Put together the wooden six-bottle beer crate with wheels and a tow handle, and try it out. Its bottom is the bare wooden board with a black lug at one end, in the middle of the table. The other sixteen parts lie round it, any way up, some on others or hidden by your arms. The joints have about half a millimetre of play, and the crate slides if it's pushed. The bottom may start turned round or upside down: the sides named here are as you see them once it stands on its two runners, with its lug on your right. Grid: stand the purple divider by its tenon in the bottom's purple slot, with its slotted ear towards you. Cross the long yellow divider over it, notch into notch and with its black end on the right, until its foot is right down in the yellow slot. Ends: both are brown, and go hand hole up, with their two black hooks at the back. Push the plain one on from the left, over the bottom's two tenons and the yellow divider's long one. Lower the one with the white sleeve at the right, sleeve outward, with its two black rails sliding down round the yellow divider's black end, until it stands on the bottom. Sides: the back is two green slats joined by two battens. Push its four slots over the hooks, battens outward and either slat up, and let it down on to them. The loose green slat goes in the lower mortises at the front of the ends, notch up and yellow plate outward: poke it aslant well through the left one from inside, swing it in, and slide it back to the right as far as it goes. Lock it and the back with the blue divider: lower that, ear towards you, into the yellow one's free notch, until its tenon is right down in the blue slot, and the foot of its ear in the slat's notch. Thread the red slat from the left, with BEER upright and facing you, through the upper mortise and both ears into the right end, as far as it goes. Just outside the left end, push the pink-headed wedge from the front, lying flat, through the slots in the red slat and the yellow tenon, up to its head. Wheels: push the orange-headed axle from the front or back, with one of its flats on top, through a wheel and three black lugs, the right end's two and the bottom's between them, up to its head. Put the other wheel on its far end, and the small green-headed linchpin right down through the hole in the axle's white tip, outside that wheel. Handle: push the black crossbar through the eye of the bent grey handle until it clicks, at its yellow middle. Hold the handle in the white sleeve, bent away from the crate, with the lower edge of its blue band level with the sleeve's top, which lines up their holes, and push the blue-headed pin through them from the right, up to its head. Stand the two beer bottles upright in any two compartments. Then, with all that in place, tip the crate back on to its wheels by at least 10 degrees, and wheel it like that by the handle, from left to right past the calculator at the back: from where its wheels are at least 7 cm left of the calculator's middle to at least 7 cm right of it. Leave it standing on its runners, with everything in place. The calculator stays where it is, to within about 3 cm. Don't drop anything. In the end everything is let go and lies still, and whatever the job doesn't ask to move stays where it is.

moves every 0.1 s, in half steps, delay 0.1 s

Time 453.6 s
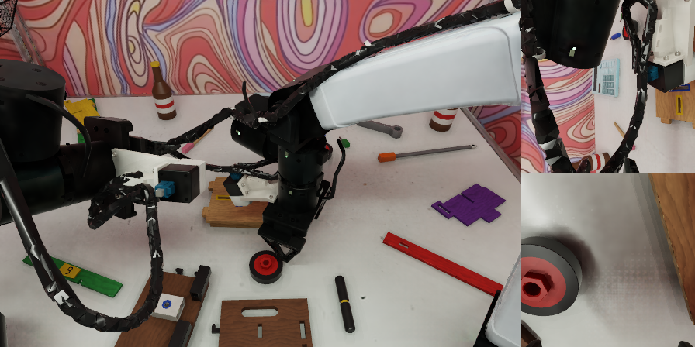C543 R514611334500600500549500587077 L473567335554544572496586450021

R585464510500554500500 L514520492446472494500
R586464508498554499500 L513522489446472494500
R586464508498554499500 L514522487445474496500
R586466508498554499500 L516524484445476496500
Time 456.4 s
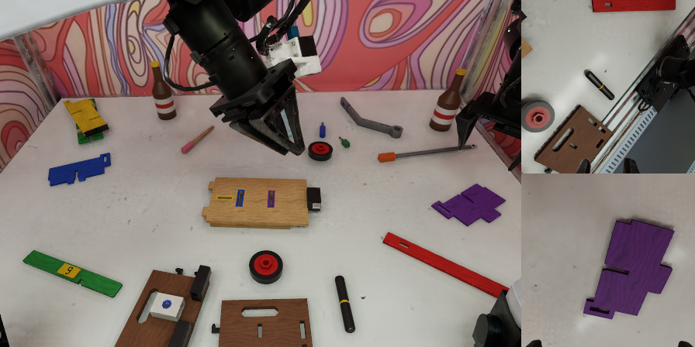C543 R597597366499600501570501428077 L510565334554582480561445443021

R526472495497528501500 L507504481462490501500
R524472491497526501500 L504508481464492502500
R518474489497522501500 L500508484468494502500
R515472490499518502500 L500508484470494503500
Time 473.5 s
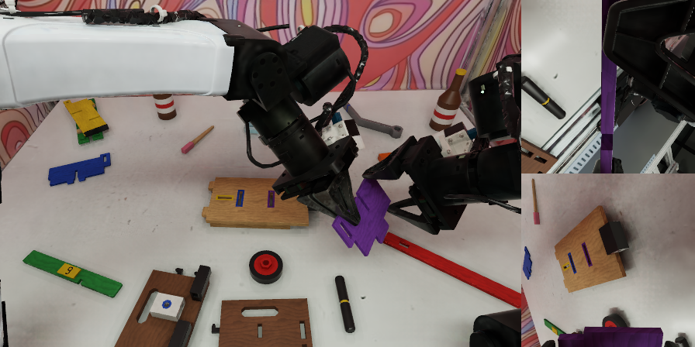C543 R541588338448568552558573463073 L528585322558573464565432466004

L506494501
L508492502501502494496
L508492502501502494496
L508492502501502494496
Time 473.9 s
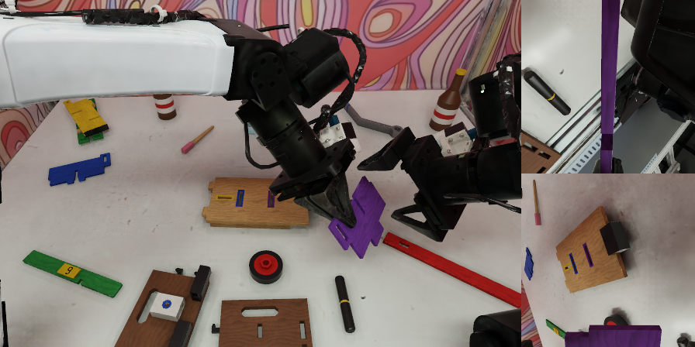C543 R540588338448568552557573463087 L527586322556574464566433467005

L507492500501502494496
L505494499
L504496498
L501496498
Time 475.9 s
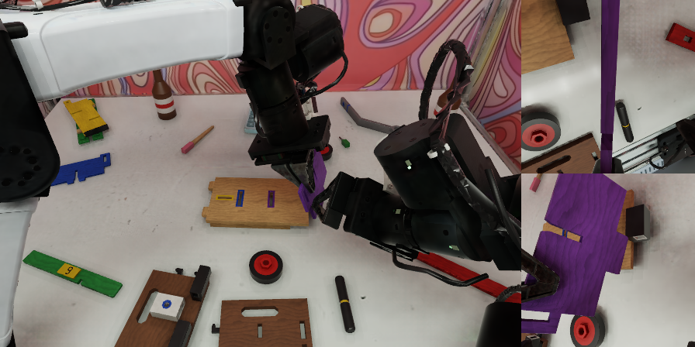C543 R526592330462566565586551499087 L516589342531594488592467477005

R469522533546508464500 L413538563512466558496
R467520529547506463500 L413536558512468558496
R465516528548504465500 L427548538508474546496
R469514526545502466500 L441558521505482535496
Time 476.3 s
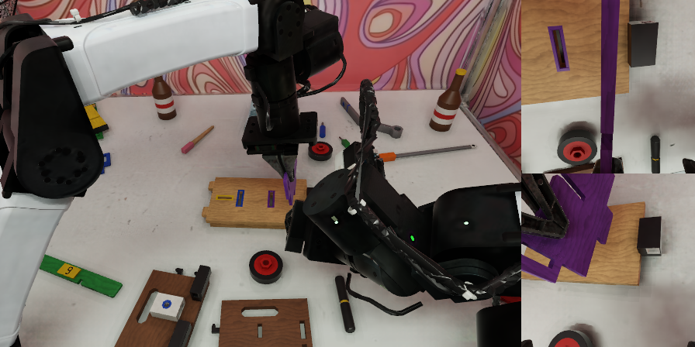C543 R518599332473560576594532508087 L509592351513599498598486488005

R482504522537502475500 L454554508501488526496
R486500520533502480500 L465538508502490520496
R490502517530502480500 L475518511506492513496
R490510513525502477500 L475512511505492512496
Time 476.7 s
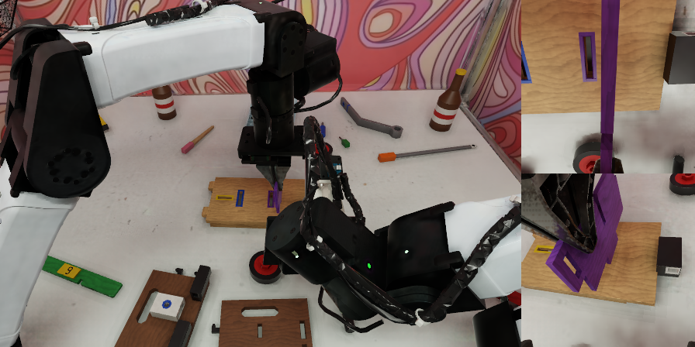C543 R512601334478549584597519515087 L506598352506600498599494491005

R497512510522502478500 L474512508504492514496
R499508509517502482500 L474508508504492514496
R500506507516502484500 L474508508504492514496
R500510507515502483500 L476508505503494511496
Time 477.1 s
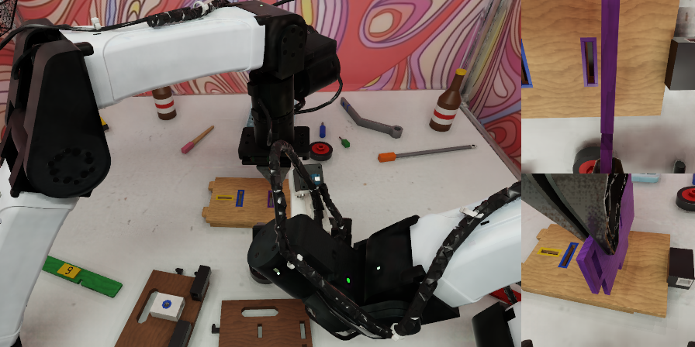C543 R509602335480544588598511517087 L505599352505600499600495492005

R499512506516502481500 L480506502499494509496
R501510505513502482500 L485506498499496506496
R506506506510502487500 L491502499
R509500505508504491500 L497502498
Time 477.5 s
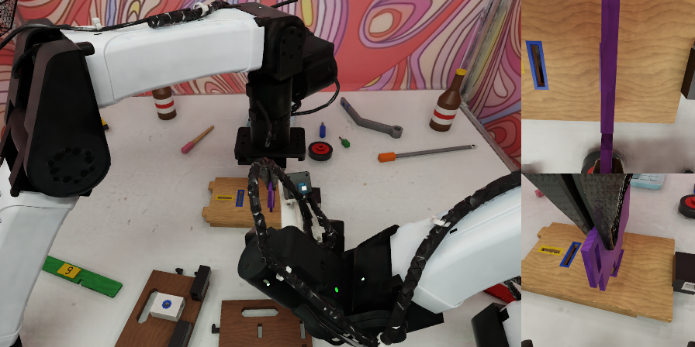C543 R507604335481541589598505519087 L503599353501600500600499495005

R510502506507504492500
R511504504505504491500
R511506504503504490500
R512506503503502490500
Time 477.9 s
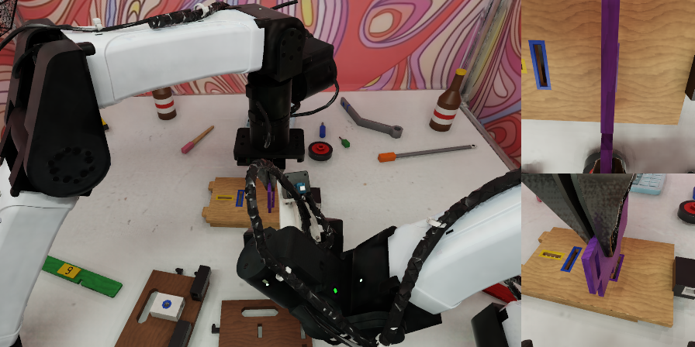C543 R507604336482539590598504518087 L502600353500600500600500495005

R509506501502502492500
R507506500
R507506500
R504504500
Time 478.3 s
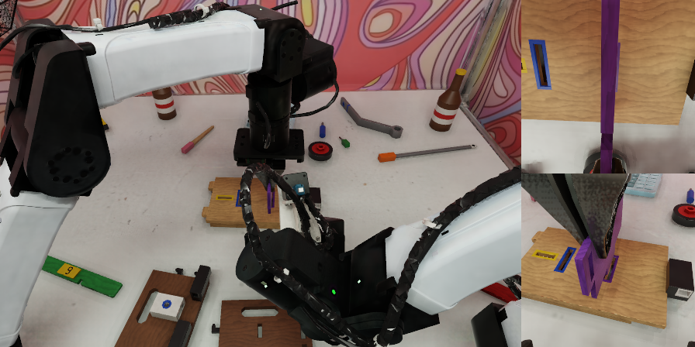C543 R507604336484538591599501517087 L502600353500600500600500495005

R503504499 L503496499
R503504499
hold
L503502499
L505508499
L506512497
L507510500
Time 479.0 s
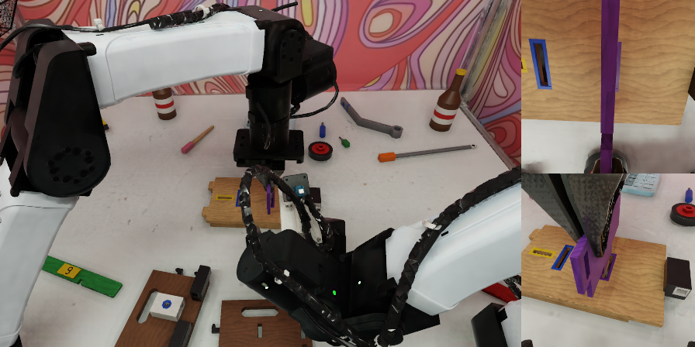C543 R508604336484538591599500517087 L502601353499600500600501495005

L509504501
L511500502
L509500501
L509500501
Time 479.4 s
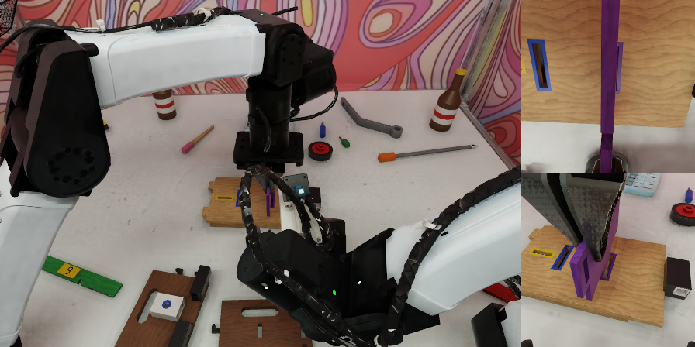C543 R508604336484538591599500517087 L502601353499600500600501495005

L509500501
L507500500
L505500499
L504500498
hold
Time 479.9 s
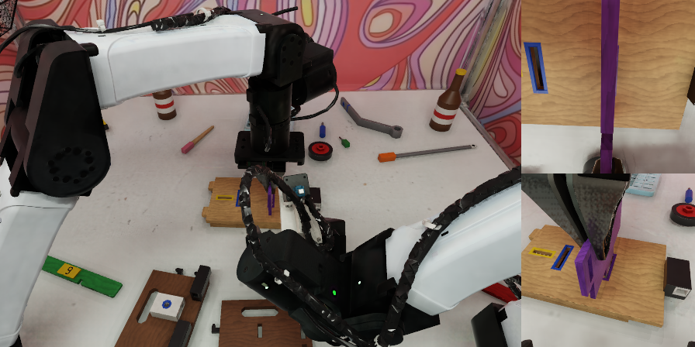C543 R508604336484538591599500517087 L503601353500600500600500495005

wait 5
L500502500
L500506500
L500510500502502501496
L501510503
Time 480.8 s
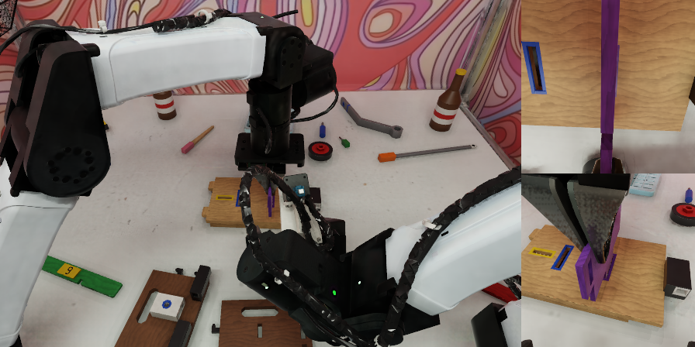C543 R508604336484538591599500517087 L503603353500600500600500495005

L499504502
hold
hold
hold
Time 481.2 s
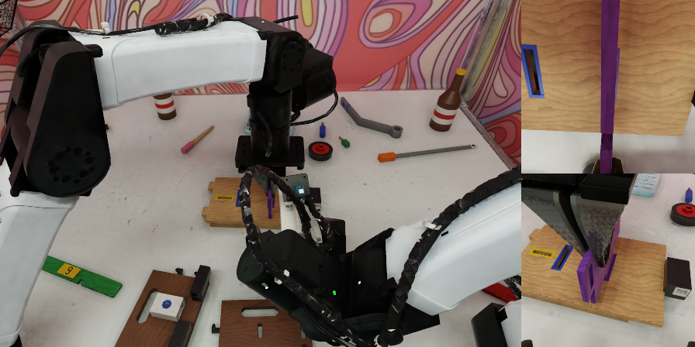C543 R508604336484538591599500517087 L503604353500600500600500495005

L500504500
L500510500
L500510500
L500508500
L500508500
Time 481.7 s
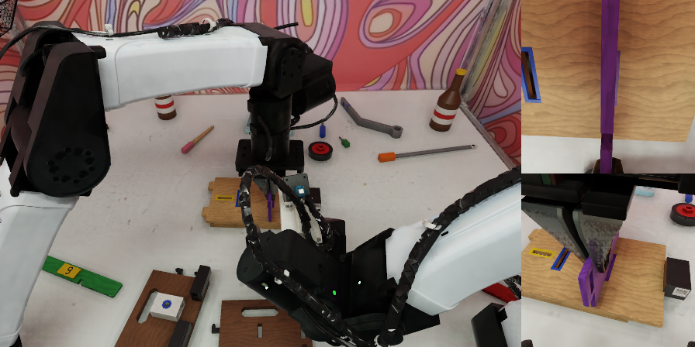C543 R508604336484538591599500517087 L503606353500600500600500495005

L500506500
L500504500
L500504500
L500504500
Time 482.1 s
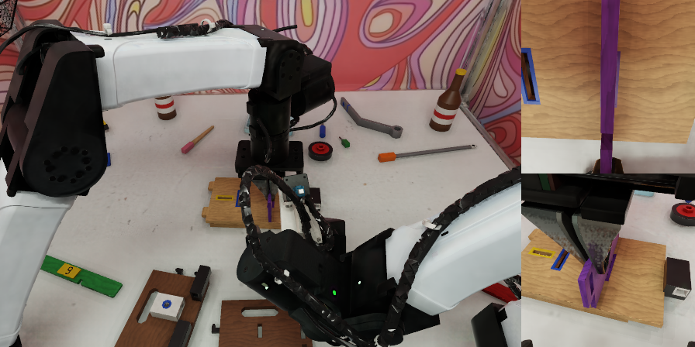C543 R508604336484538591599500517087 L503606353500600500600500495005

L500504500
L500504500
L500504500
L500504500
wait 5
L502504501500502500533
L502502501500502500533
L500502500500502500523
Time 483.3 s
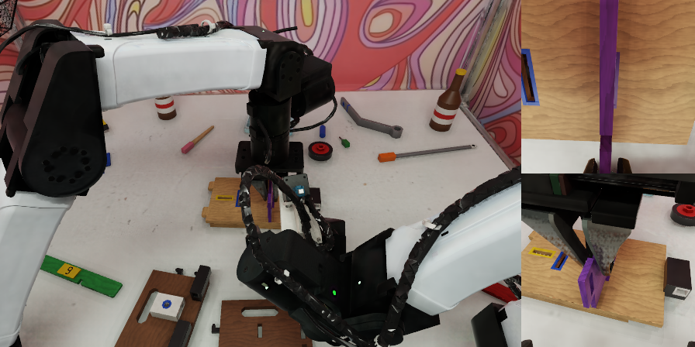C543 R508604336484538591598500517087 L503606353500600501600500495025

hold
hold
hold
hold
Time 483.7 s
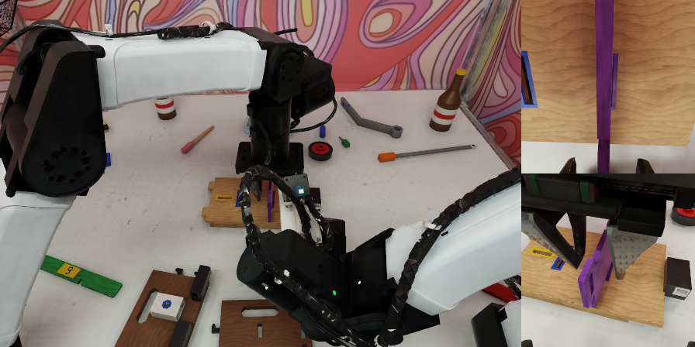C543 R508604336484538591598500517087 L503607353500600501600500494036

hold
L498486499
L498472499
L500462500502498501500
L502456501
L499460497
L493464496
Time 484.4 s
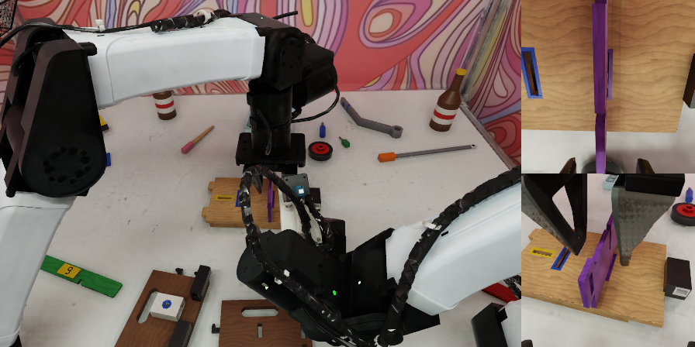C543 R508604336484538591598500517087 L503601353501600502600499494036

L486470501500496504500
L480474507500494504500
L471484513501492505500
L468488519502492504500
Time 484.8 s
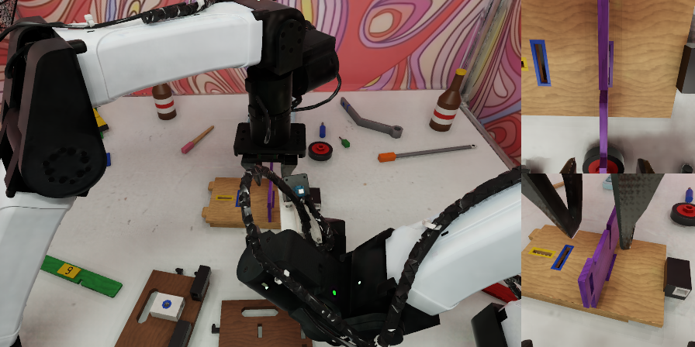C543 R508604336484538591598500517087 L503597353501600502600499494036

L463490525504490505530
L456490528507490504530
L455486529510490503516
L458480529512490500500
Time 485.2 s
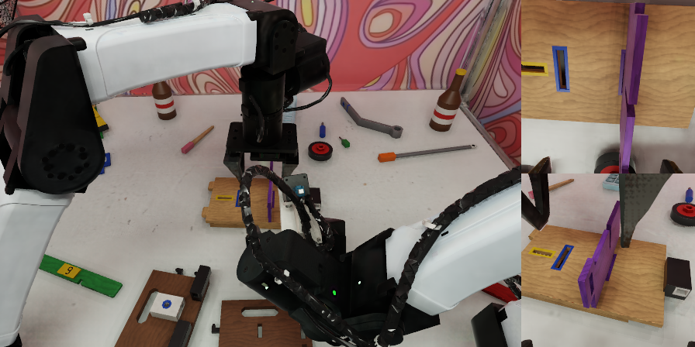C543 R508604336484538591598500517087 L498598355497600501600503497065

L447476543517488498500
L432476553519484499500
L420478562522482499500
L420478567523482500500
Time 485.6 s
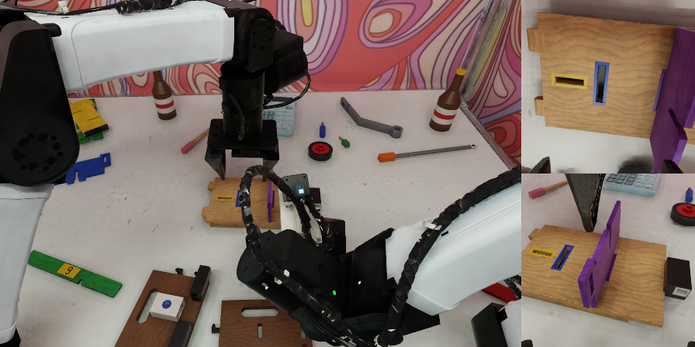C543 R508604336484538591598500517087 L490598359495600505600505503066

L421480568525482501500
L449480551521488500500
L447482550521488500500
L439482553521486500500
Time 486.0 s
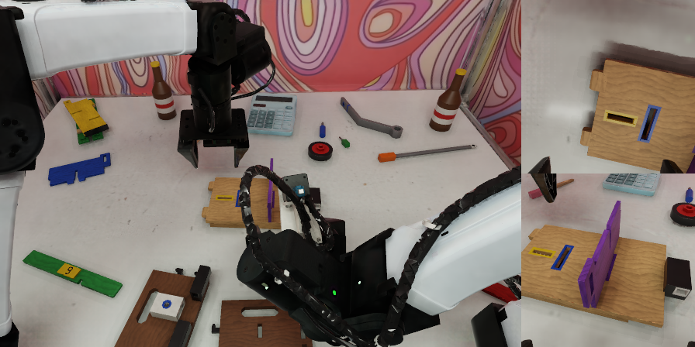C543 R508604336484538591598500517087 L478598367492599512599506512066

L422482559522484501500
L438478552521486500500
L439478553522488501500
L438480554522488501500
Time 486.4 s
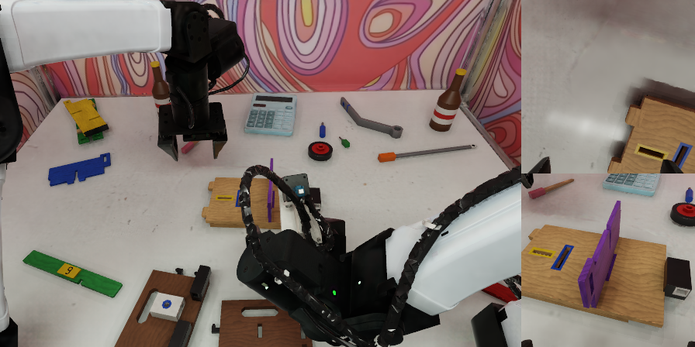C543 R508604336484538591598500517087 L468598373490598517598507520066

L425482558522484501500
L438480552520486502500
L435478552521486503500
L435478552521488503500
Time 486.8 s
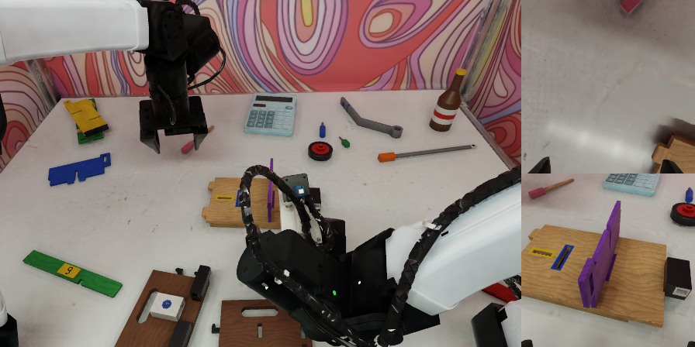C543 R508604336484538591598500517087 L458598379487597522596507527066

L424478555524484502500
L437478549521486503500
L436476551521486503500
L435476552523488504500
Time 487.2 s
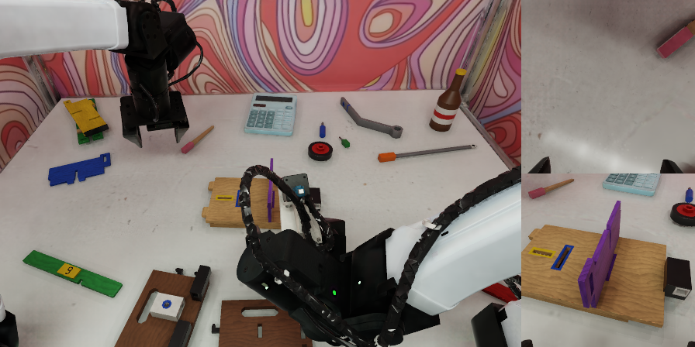C543 R508604336484538591598500517087 L448598385483595526594508534066

L422478559524484502500
L432478549521486503500
L433476551523486504500
L435476552523486504500
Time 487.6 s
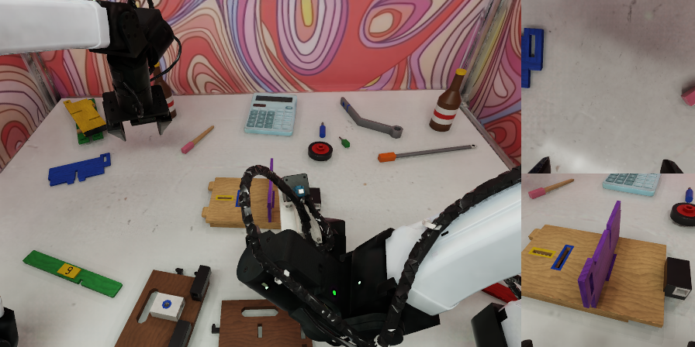C543 R508604336484538591598500517087 L438598391479593531591507541066

L423478557525484505500
L434478550520486505500
L431482550520486505500
L432484553520486505500
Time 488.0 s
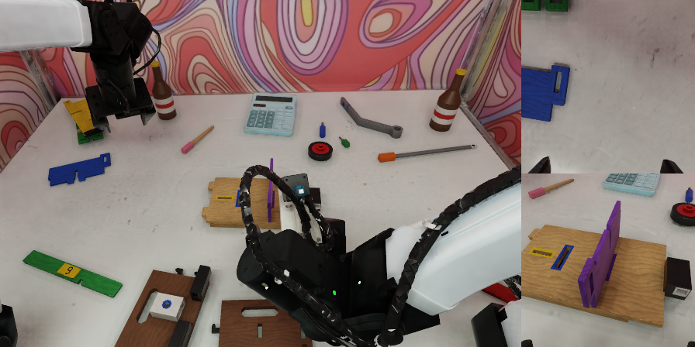C543 R508604336484538591598500517087 L429597397476590536588505547066

L423486561522484506500
L432488553519486507500
L438492554518486506500
L448492553518490506500
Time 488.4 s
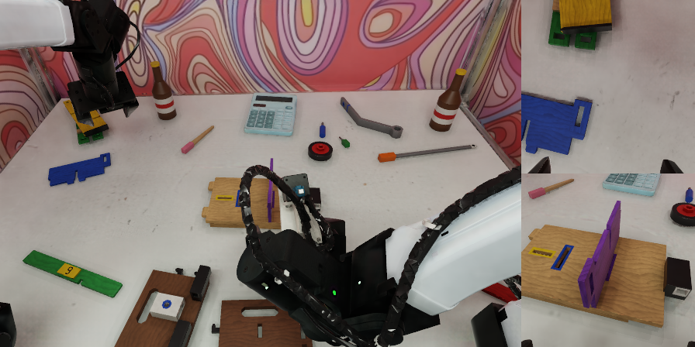C543 R508604336484538591598500517087 L419596402472587540585503553066

L448492553518490506500
L446492549516488505500
L455490546516490505500
L468490539514492504500
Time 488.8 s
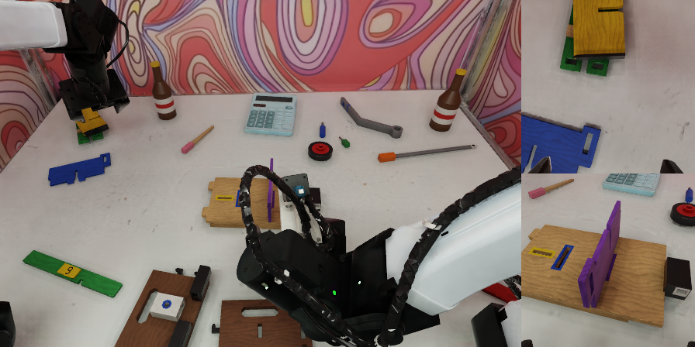C543 R508604336484538591598500517087 L413596406469585542582502557066

L474492533511494504500
L474492533510494503500
L469494533510492503500
L467494532510492503500
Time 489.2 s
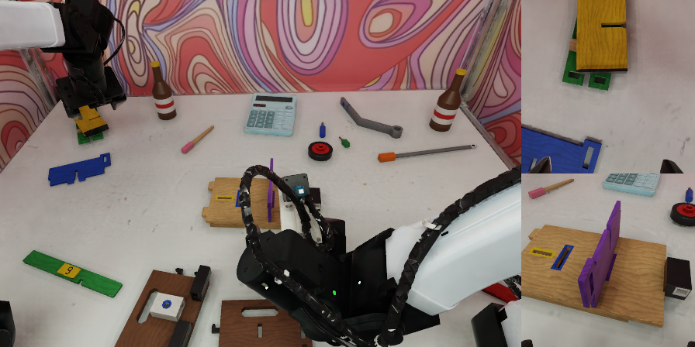C543 R508604336484538591598500517087 L411595409468584544581501558066

L467494529511492504500
L468492530511492504500
L475492527510494503500
L479494525508496502500
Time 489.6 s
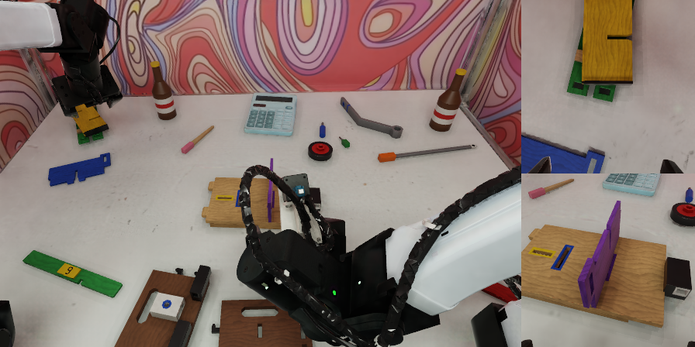C543 R508604336484538591598500517087 L408595410466583544580500560066

L482494522508496502500
L485494521508496502500
L485494521508496502500
L485494521508496502500
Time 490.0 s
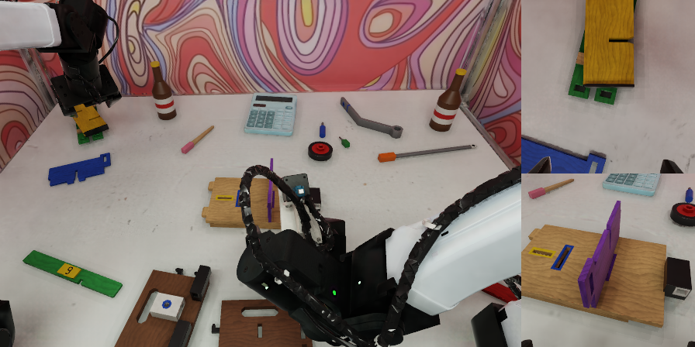C543 R508604336484538591598500517087 L407595411466583545580500560066

L487496518506496501500
L490496513
L496498507
hold
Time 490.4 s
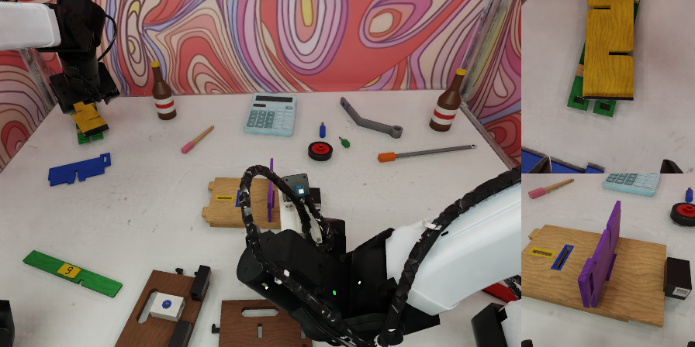C543 R508604336484538591598500517087 L406595413465581546579499561066

hold
hold
hold
L493520508500500500511
L484538519500500500511
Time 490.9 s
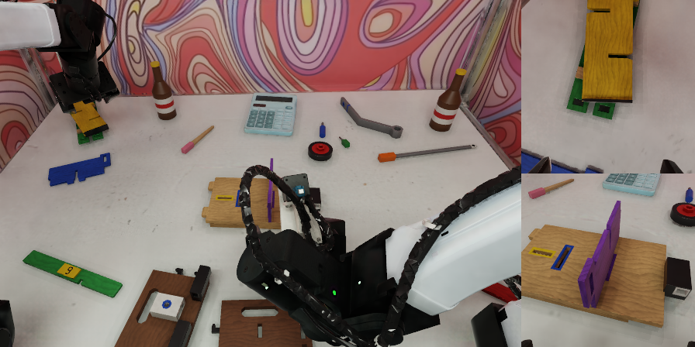C543 R508604336484538591598500517087 L406595414465581547579499561068

L473562531500500500506
L467576536
L473568535
L480554535
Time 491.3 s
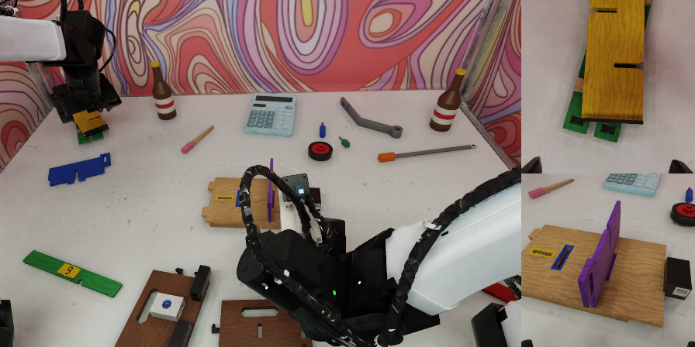C543 R508604336484538591598500517087 L401604417463581545578501563076

L489538535505504496500
L492526534507504495500
L496518528505504496500
L500518521505504496500
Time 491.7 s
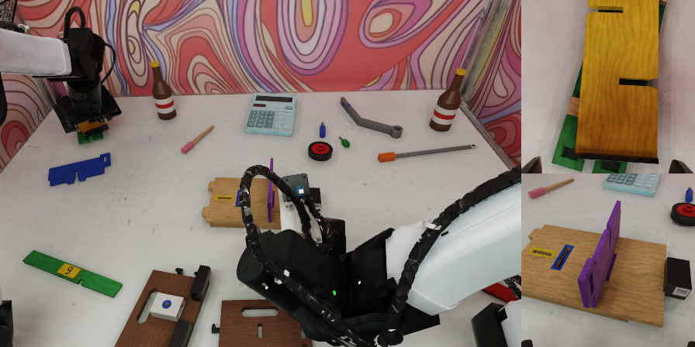C543 R508604336484538591598500517087 L397612421462581545577501564076

L501516519503504495500
L502518517503504495500
L501518514500504496500
L502514513500504496500
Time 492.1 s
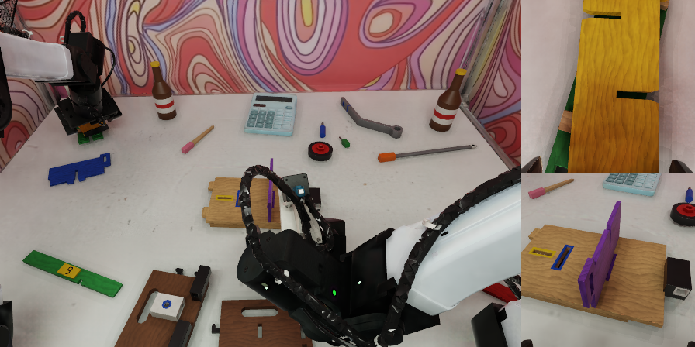C543 R508604336484538591598500517087 L396615424462580546577500564076

L503514511500506496500
L502514513500506496500
L501514510500504496500
L502512508
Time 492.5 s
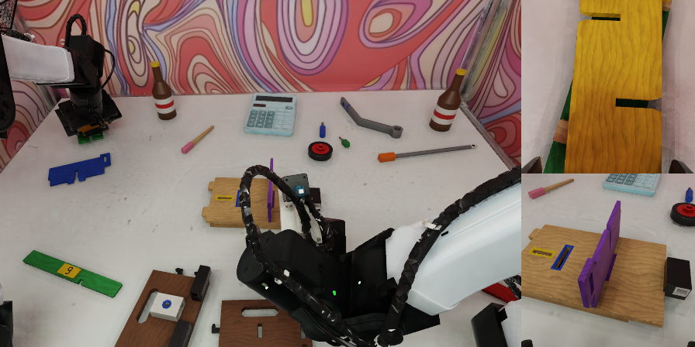C543 R508604336484538591598500517087 L395616425462580546577500563076

L506508506
L509504505502504497500
L509502505502504497500
L508504502500504496500
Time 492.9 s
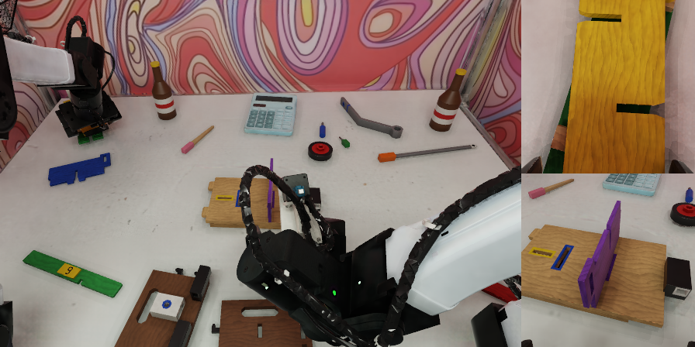C543 R508604336484538591598500517087 L395617425462580546577500563076

L507504500
L505504499
L504504498
hold
